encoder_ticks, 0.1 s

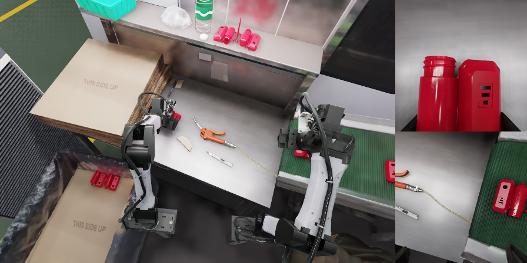R joints -14 77 100 -84 -6 -10, 276 -277 319, 52 -1 -86, -2 -100 0, 92. L joints 4 121 77 -13 14 21, 505 227 14, 54 -20 -82, -35 -94 0, 71. Camera -106 35 962, 51 4 -86, 9 -100 2
1894,2919,3188,1097,1980,1931,92,2094,3429,2924,1898,2208,2283,71

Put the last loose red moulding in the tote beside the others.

1894,2919,3188,1097,1980,1931,92,2097,3397,2940,1845,2214,2283,60
